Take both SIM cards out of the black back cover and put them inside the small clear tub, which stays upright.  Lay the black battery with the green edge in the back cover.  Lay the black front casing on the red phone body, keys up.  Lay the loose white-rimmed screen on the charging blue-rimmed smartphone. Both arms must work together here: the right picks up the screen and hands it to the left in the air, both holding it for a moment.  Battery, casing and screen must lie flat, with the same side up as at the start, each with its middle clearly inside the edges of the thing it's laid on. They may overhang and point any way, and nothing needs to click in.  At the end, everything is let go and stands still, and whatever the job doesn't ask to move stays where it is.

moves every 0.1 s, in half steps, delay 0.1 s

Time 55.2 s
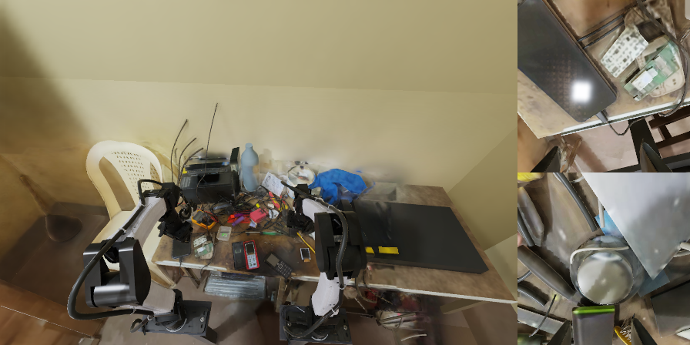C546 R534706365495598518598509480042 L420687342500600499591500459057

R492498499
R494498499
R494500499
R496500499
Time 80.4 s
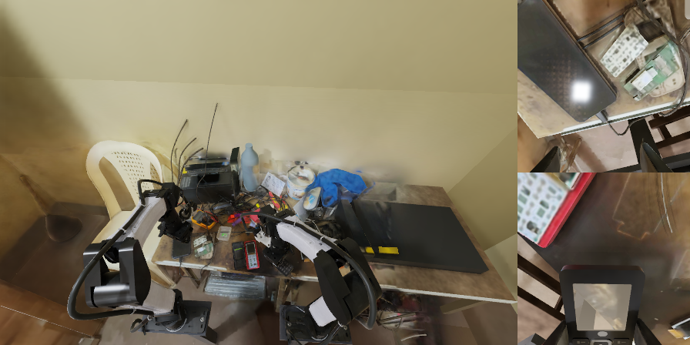C546 R510696326499600496570503571047 L420687342500600499591500459057

R429450554516552498500
R416468552512554496500
R433478544511544494500
R433480544512544496500
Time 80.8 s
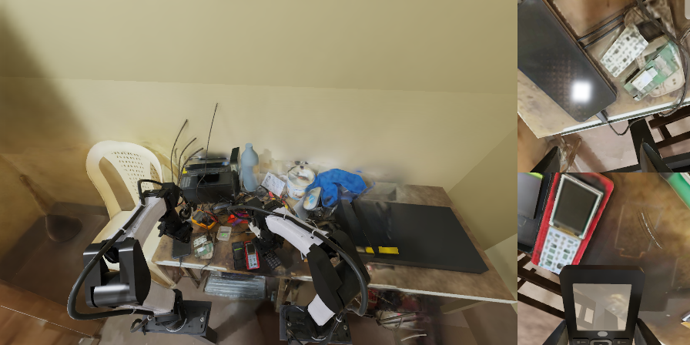C546 R500692331499600497584502555047 L420687342500600499591500459057

R426482547512546496500
R434484546512538496500
R447494538512542496500
R457502536512546496500
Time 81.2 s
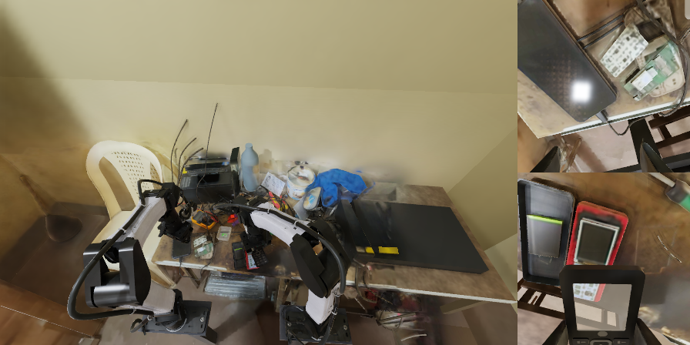C546 R491693334501600495592501538047 L420687342500600499591500459057

R468520531512540496500
R476530530514532498500
R485530524514524498500
R496532513509516495500
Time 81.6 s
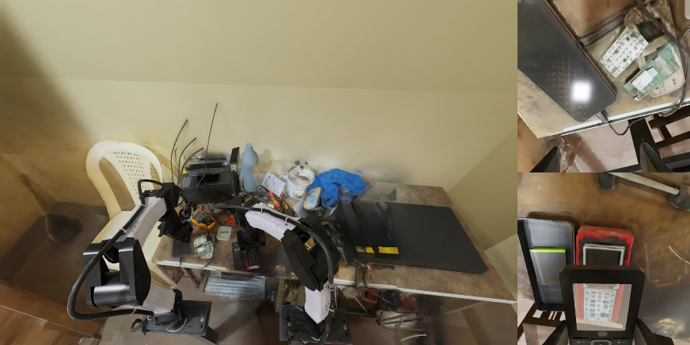C546 R487697337500600496598501522047 L420687342500600499591500459057

R498530512507508493500
R496524513507504495500
R496518515509502495500
R496510515509502495500
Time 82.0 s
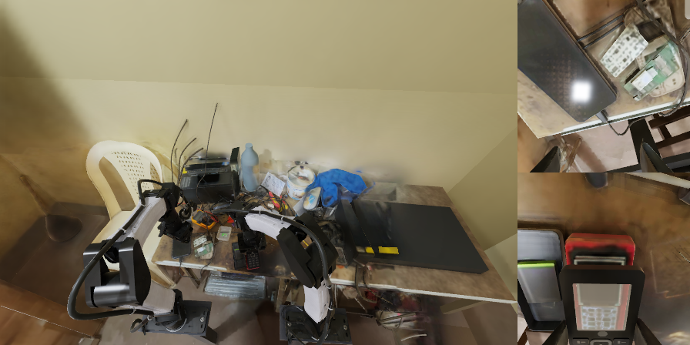C546 R487703336500600496598501518047 L420687342500600499591500459057

R496508515509502495500
R494512517509502495500
R496514515509502495500
R496514515509502495500
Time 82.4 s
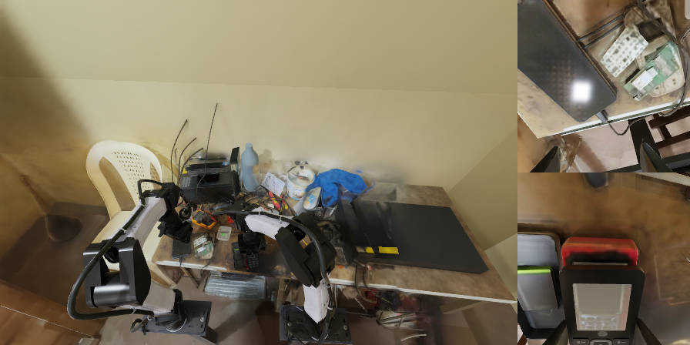C546 R487705336500600495598501517047 L420687342500600499591500459057

R496506515509502495500
R496500517509502495500
R496500517511502494500
R496500517511502494500
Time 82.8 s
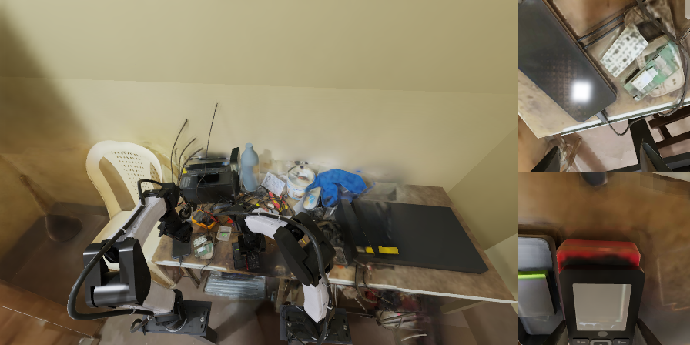C546 R487706336500600495599501517047 L420687342500600499591500459058

R496500517509502495500
R496500515509500495500
R496500515509500495500
R496498517509500495500
R496498517509500495500
R496500517509500495500
R496500517509500495500
R496500517509500495500
R496498517509500495500
R496498517509500495516
R494498515510500497516
R494498515510500497510
R494496515510502497500
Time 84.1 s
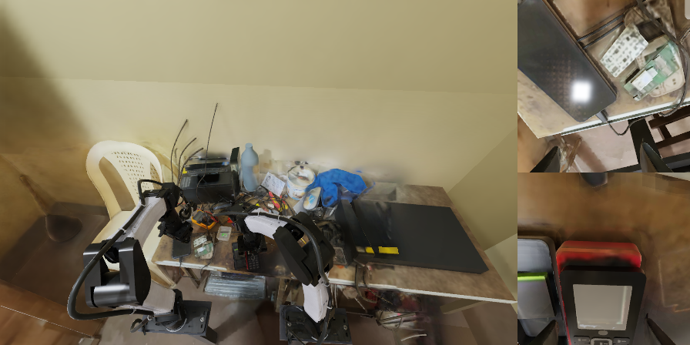C546 R487707336500600495599501517062 L420687342500600499591500459058

R496496513510502497500
R498496512510502497500
R498496512507500495500
R500496512507500495500
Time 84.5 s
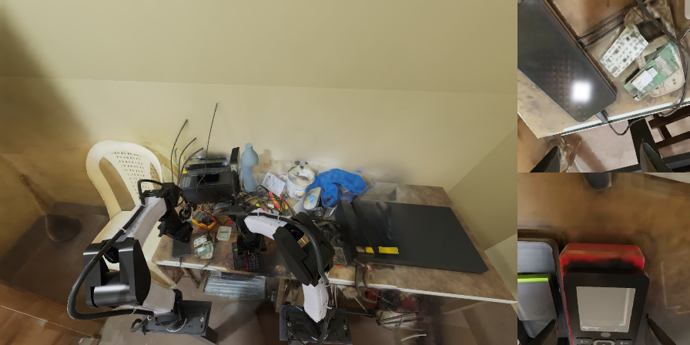C546 R487707336500600496599501517062 L420687342500600499591500459058

R498494514509500495500
R498494512509500495500
R498494512509500495500
R498494514509502495500
R500494514509502495500
R500494514509502495500
R500494514507500495500
R500494514507500495500
R500494514510500497500
R500494514510500497500
R500494514507500495500
R500494514509500495500
R498494516510500497500
R493482523512500498500
R486472530514500500500
R483456535514500502500
R479438537517500504500
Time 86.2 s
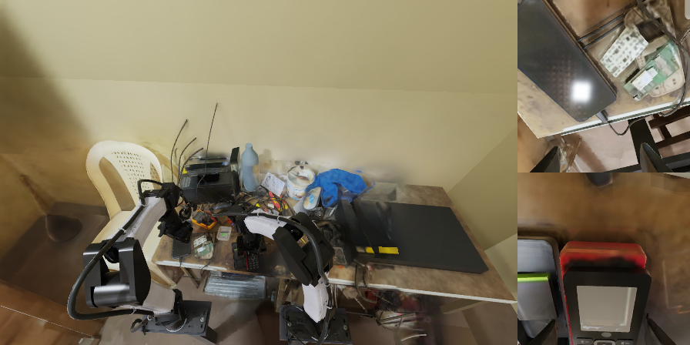C546 R486707336500600496599501517062 L420687342500600499591500459058

R483412537525502503500
R487390534531504504500
R517396532541506506500
R543414532548508507500
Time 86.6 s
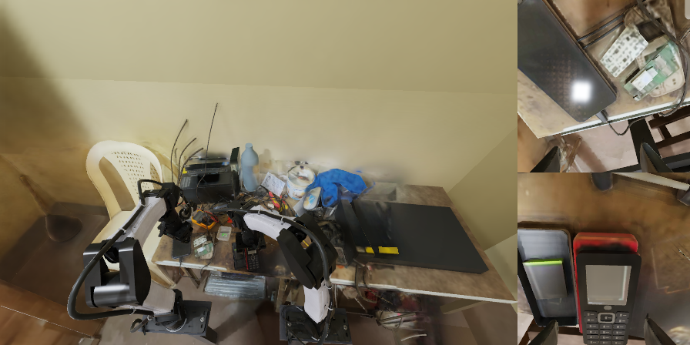C546 R486699337499600499599501517062 L420687342500600499591500459058

R567440519543508502500
R585466514540508496500
R593476517540508494500
R599476514540508494500
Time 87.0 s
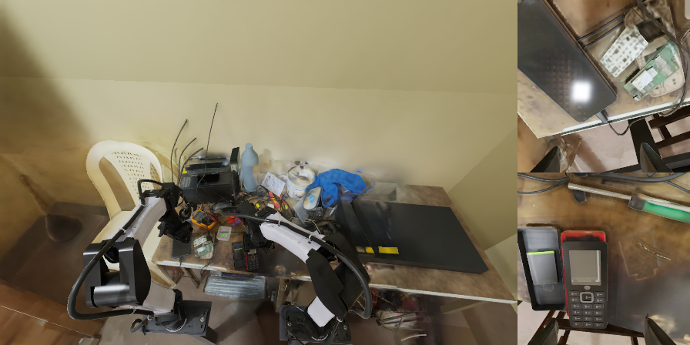C546 R494692336494598516599504514062 L420687342500600499591500459058

R577476517533506493500
R577476515533504493500
R581480517535504493500
R596478511537506493500
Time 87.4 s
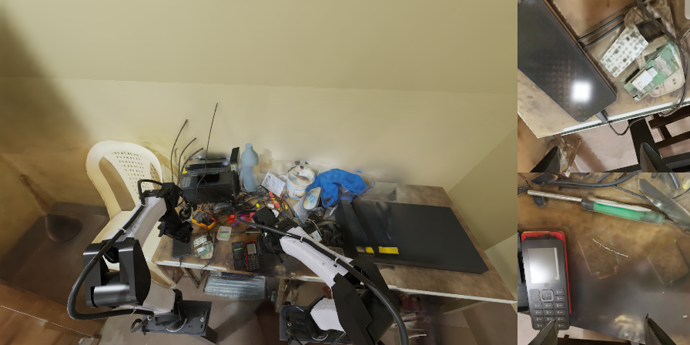C546 R506691335494595529599503511062 L420687342500600499591500459058

R575476514531504494500
R574478512529504492500
R583480513531504492500
R594480507535504493500
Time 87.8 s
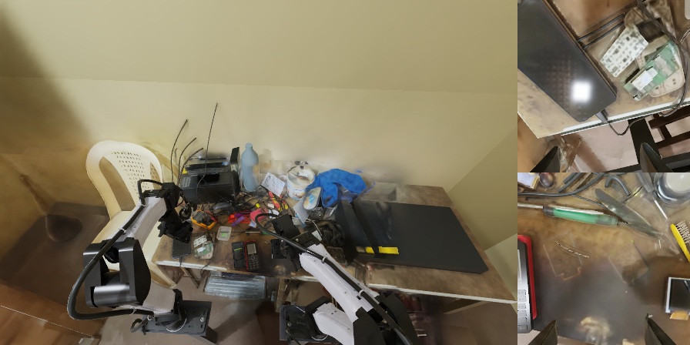C546 R517691335494591540600503508062 L420687342500600499591500459058

R570480508529500494500
R565486503527498494496
R571494502527498494500
R581494499529500494500
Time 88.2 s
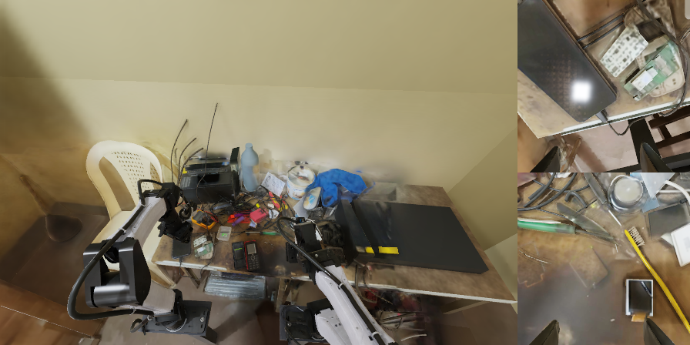C546 R532690334496584555600502503060 L420687342500600499591500459058

R553490503521494493500
R525508505519492493500
R509520509522492495500
R510534503518498496500
